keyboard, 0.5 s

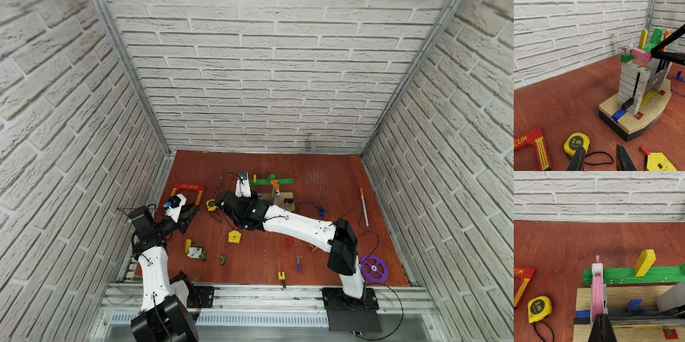R -40 683 437, -3 49 87, 100 -1 4, 0. L -228 705 376, 63 22 74, 76 0 -65, 26. Camera 915, 1 79 62, 100 -2 0

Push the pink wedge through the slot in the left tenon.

R> a2 f1 s9 q1
